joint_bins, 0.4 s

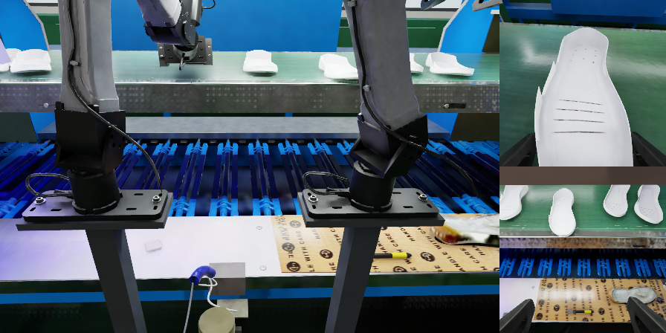R joints -73 67 77 -79 -51 -63, 193 -377 192, 82 2 -57, 2 -100 -1, 92. L joints -16 103 57 24 -24 -10, 505 140 49, 92 16 -35, 17 -99 0, 89. Camera -418 -6 192, 89 -3 -46, -3 -100 1

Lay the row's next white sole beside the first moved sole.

128 128 128 128 128 128 255 110 138 140 125 129 128 226
